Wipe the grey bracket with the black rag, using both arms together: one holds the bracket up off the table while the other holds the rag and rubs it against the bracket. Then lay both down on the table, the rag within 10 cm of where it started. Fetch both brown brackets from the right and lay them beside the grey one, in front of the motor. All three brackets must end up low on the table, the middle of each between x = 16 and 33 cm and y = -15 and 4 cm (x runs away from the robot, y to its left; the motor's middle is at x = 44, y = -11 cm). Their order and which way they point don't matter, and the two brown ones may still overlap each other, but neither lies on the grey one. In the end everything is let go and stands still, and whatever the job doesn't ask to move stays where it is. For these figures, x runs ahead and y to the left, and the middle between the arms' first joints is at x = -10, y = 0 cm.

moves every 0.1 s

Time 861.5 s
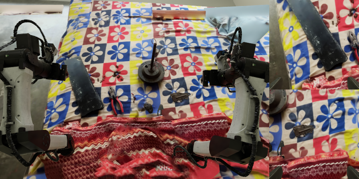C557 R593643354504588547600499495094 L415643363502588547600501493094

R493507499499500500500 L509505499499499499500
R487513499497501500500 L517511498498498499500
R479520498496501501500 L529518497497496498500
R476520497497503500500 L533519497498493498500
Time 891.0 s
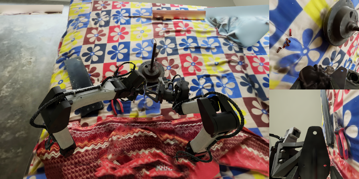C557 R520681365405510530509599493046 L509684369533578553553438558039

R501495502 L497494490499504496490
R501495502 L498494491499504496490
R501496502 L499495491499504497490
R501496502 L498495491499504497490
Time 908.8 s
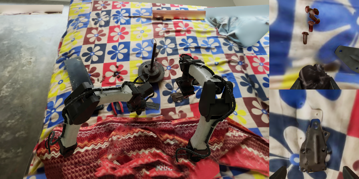C557 R580703376514599502524498403082 L510713353513598515596484521038

L500511500
L500510500
L501508500
L501506501
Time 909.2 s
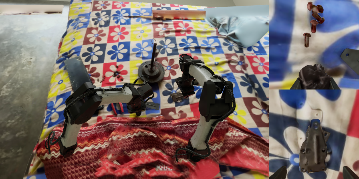C557 R580703376514599502524498403082 L510716352512598515596484521038

L501503501500500499524
L501502501500500499524
L500502500500501500522
hold
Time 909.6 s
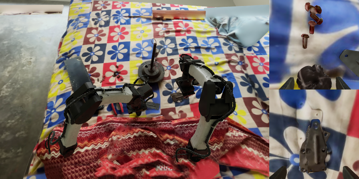C557 R580703376514599502524498403082 L510716353513598516596484521061

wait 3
L500486499
L500471499
L500468499
L499455500
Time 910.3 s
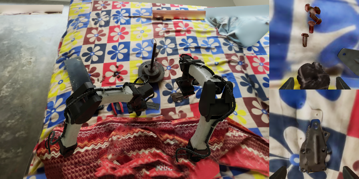C557 R580703376514599502524498403082 L510714353512598515596485522061

L495445500
L493443499
R500503500 L482443499501501497500
R500507500500501500500 L468450498
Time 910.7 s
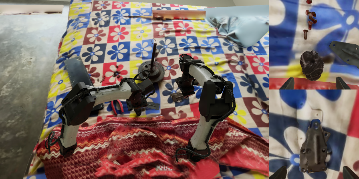C557 R580703376514599502524498403082 L510706353512598515596484521061

R500510500 L457456498
R500514499499502499500 L449465495
R500517497 L449471493
R499519495498503499500 L450474492
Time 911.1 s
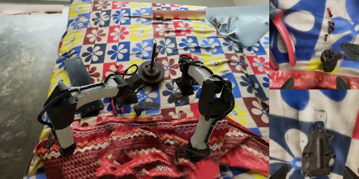C557 R580706377514599502524499403082 L495696353512598517596484523061

R499516495 L464478492498503499500
R499514496 L465478492498503499500
R498513496 L465479490498503498500
R498513495 L461479489497503498500
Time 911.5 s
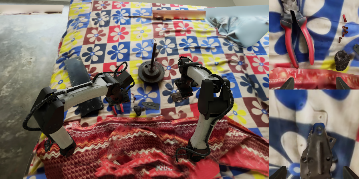C557 R580709377514599502522499403082 L483693353511598518596485523061

R498513495 L465478490498503498500
R498510495 L478482490498504497500
R498508495 L482486488497504498500
R498507495 L483488488496504498500
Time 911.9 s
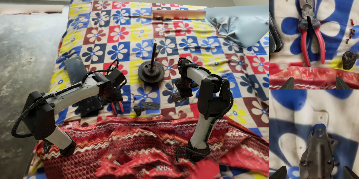C557 R580711377514599502522499403082 L476690353511598519596485523061

R498507494 L482487489497503498500
R498507494 L484485489497502497500
R498508493 L487486489498503497500
R498508493 L488487489497503497500
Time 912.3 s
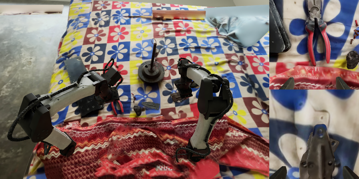C557 R580711377514599503522499403082 L472689353510598519596485523061

R498507493 L488488489497503497500
R498507494 L488488489497502497500
R498506494 L489488489498502497500
R498506494 L493489489498502497500
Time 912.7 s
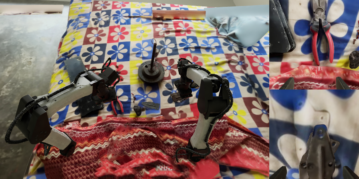C557 R580712377514599503522499403082 L469688353510598518596486522061

R498506493 L495489489498502497500
R498505493 L497490489497502497500
R499504494 L497490490497502497500
R499503496 L497490490498502496500
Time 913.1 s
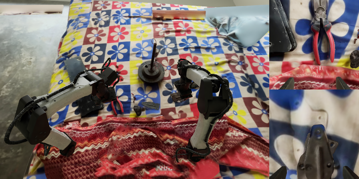C557 R580712377515599502522499402082 L469688353510598518597486522061

R498503496 L498490490498502496500
R498503496 L498490491498502496500
R498503496 L498489491498502496500
R499503496 L498489491498502496500
R499503496 L498489491498501496500
R499502496 L498489491498501496500
R499502496 L498489491498501496500
R499502497 L498489491498501496500
R499502497 L498489491498501496500
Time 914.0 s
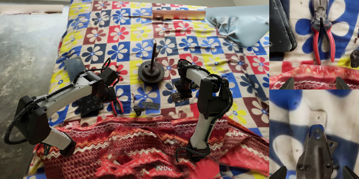C557 R580713376515599502521498402082 L469688352510598518597486522061

R499502497 L498489491498501496500
R499502497 L498491492499501497500
R499502497 L499495494
R499502497 L500499497
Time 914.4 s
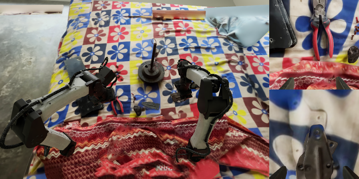C557 R580713376515599502521498402082 L468685351513598517596483522061

R499502497
R499501498
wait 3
R499502501
R498503502501499501500
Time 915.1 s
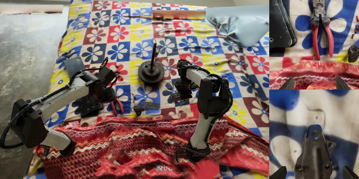C557 R580713376515599501521498402082 L468685350514598517596483521061

R498505501
R498505499500499501500
R498505497
R498506495498499501500
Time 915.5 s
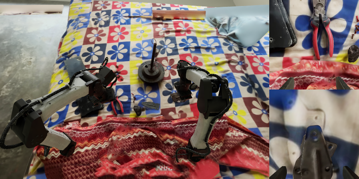C557 R580714376515599501521498402082 L468685350514598517596483521061

R498508493
R498510491496499501500
R498512490496499501500
R498513488495499501500
R498514487495499501488
R498514487494499501488
R498514484493499501460
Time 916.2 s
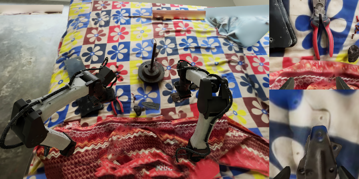C557 R580715377515599504521501402063 L468685350514598517596483521061

R498514480491499501460
R499514479491499501460
R499514478490499500460
R499513479490499501460
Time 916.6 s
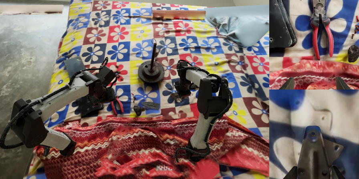C557 R580715377515599504521501402050 L468685350514598517596483521061

R499513480491499501460
R499495482491499501490
R498478485491499501490
R497459488491499501490
R497442496494499501490
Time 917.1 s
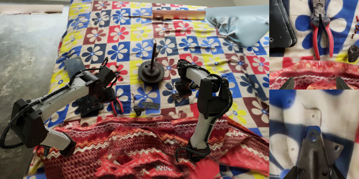C557 R580710376515599499521496402050 L468685350514598517596483521061

R487437504498499500490
R476439501499499500490
R464449496499499500490
R458457494500500501490
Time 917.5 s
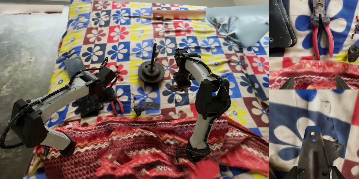C557 R572695380515599502522499403050 L468685350514598517596483521061

R472470492
R487479491
R497485492
R499486494
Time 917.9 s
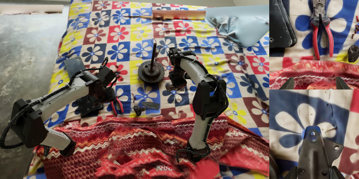C557 R567692378515599501522497402050 L468685350514598517596483521061

R499486497
R499486498
R499486498
R499486498
R499486498
R499486498
R499486498
R499486498
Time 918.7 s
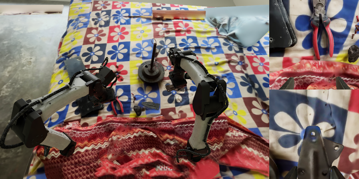C557 R567692378515599500522497402050 L468685350513598517596483521061

R499488499
R499490499
R499493498
R499494499
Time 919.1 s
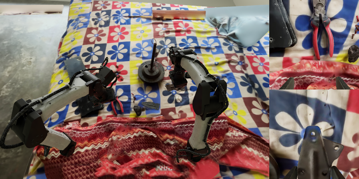C557 R567690378515599500522497402050 L468685350513598517596483521061

R499495499
R499495500
R499495500
R499495500
R499495500
R499495500
R499495500
R499495500
R499495500
R485498502502499500490
R472501504
R460504507
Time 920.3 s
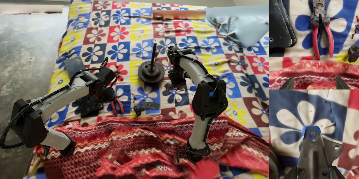C557 R563689378514599502522499402050 L468685350513598517596483521061

R452509508502499498490
R453515507
R468522504497501497490
R471526504495501496490
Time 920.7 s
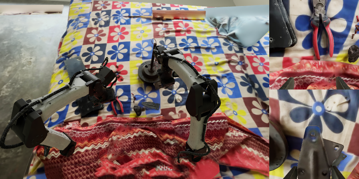C557 R549688380513599506524503403050 L468685350513598517596483521061

R469525506496501495490
R461524508497501495490
R468524504497500495490
R472531502497500495490
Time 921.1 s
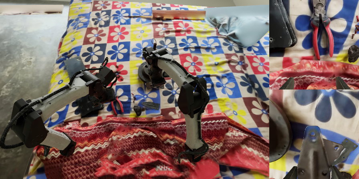C557 R536691381513599507525504403050 L468685350513598517596483521061

R477535502497501494490
R478536505497501494490
R483540506498500494490
R490540504498500495490
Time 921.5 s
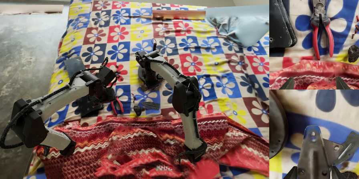C557 R530696381515599505524501403050 L468685350513598517596483521061

R496538505499500496490
R500536505499500496490
R501538503498500495490
R501538502498500495490
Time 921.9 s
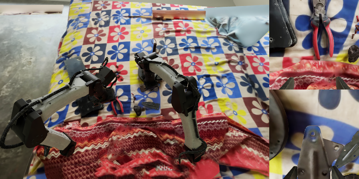C557 R529699382514599506523503403050 L468685350513598517596483521061

R501539502498500495490
R501538501498499495490
R501538501498499495490
R502537501498499495490
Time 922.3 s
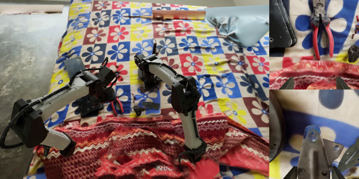C557 R529703382514599506523503403050 L468685350513598517596483521061

R502535501498499495490
R502532500498499495490
R502530500498499495490
R502529499497499495490
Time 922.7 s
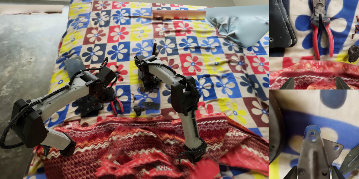C557 R529704383514599507523503403050 L468685350513598517596483521061

R502528499497499495490
R502528499497499495490
R502527499497499495490
R502527499497499495490
R502527499497499495490
R502526499497499495490
R502526499498499495490
R502526499498499495490
R502526499498499495490
R502526499497499495490
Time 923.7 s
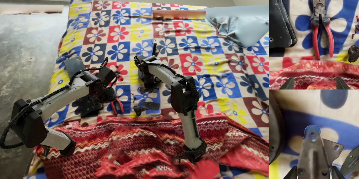C557 R529705383515599506523503403050 L468685350513598517596483521061

R502526498497499495490
R502523498497499496490
R501518498498499497490
R501516499499499497490
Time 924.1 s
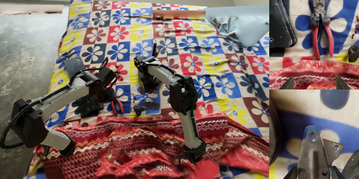C557 R529707383516599505523502403050 L468685350513598517596483521061

R501516498499499497490
R501516498499499497490
R501515498499499497490
R501513499499499497490
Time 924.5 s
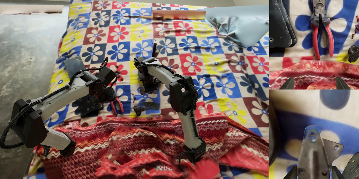C557 R530708383516599505523502403050 L468685350513598517596483521061

R500513499499499497490
R501513499499499497490
R501513499499499497490
R500513499499499497490
R500513499499499497490
R500513499499499497490
R500513499499499497490
R500513498499499497490
R500513498498499498490
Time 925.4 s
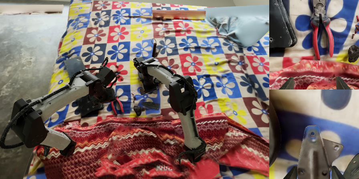C557 R529709383517598506524502403050 L468685350513598517596483521061

R501511498
R502508499
R502507499
R502506499
R502506499
R502506499
R502506499
R502506499
R502506499
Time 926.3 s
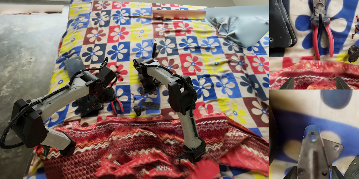C557 R529710383518598505524501403050 L468685350513598517596483521061

R501506499
R501504500
hold
hold
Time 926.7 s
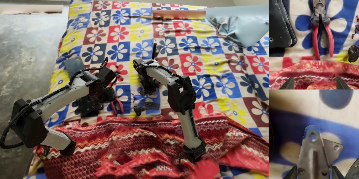C557 R529711382518598504524500403050 L468685350513598517596483521061

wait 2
R501502500
R501504501
R501508500
R500510500
R500512500
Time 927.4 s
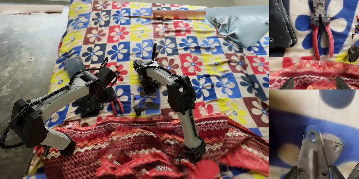C557 R530713382518598504524500403050 L468685350513598517596483521061

R500511501
R500509501
R500507501
R500504501501500500517
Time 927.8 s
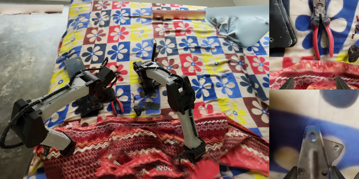C557 R530715382518598504524499403050 L468685350513598517596483521061

R500504501501500500517
R500504501501500500516
R501503499
R501504498
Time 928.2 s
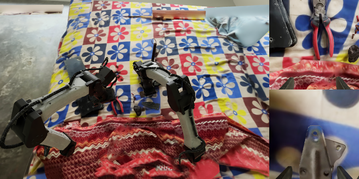C557 R529716383518598505524501403065 L468685350513598517596483521061

R501504498
R501488498
R501472498
R502455498
R503440497
R516433489
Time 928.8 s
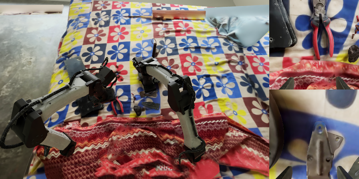C557 R529707384518598506524502403065 L468685350513598517596483521061

R529431479
R538433473
R543435474
R532453478
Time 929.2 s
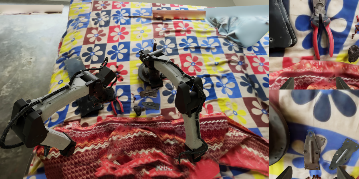C557 R538691381517598507522503402065 L468685350513598517596483521061

R520472481497498499500
R509486486497497499500
R505490489497497499500
R504490490498498499500
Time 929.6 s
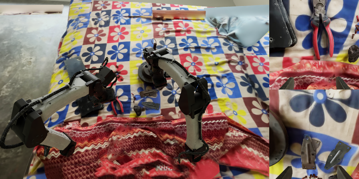C557 R540689379518598506522502402065 L468685350513598517596483521062

R504490490
R504490491
R504490491
R504490491
R504490491
R504490491
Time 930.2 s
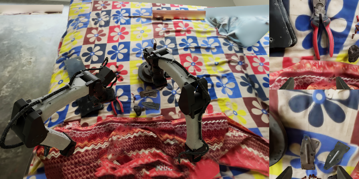C557 R541689379519598505522501402065 L468685350513598517596483521062

R504490492
R503491494
R502491497
R501494499
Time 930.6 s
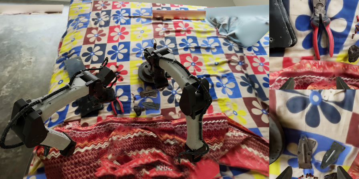C557 R542687377519598504523499403065 L468685350513598517596483521062

R500497500
R499498501
R500497501
R500498501
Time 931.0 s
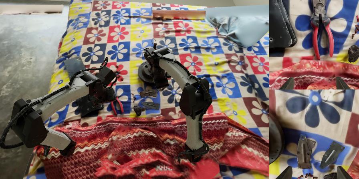C557 R542687377519598504523499403065 L468685350513598517596483521062

R500498501
R499498501
R499498501
R500498501
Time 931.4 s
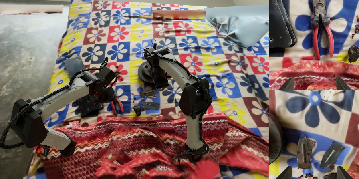C557 R542687377519598504523499403065 L468685350513598517596483521062

R500498501
R500498501
R500498501
R499498501
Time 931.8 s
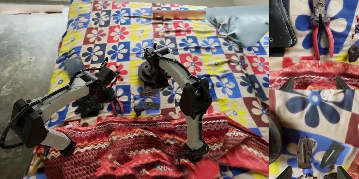C557 R542687377519598504523499403065 L468685350513598517596483521062

R499498501
R499498501
R500498501
R500498501
R500498501
R499498501
R499498501
done
